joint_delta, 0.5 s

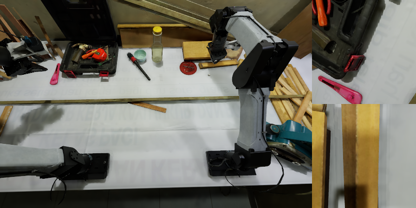R joints 3 152 144 -78 20 87, 523 -342 58, 8 -34 -94, -99 -9 -6, 40. L joints 30 99 90 -61 20 96, 369 459 204, 45 -13 -88, -84 -38 -38, 35. Camera 63 10 539, 36 -1 -93, -2 -100 0

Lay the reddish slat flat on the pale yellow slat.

R540279176607474397501 L500500500500500500501
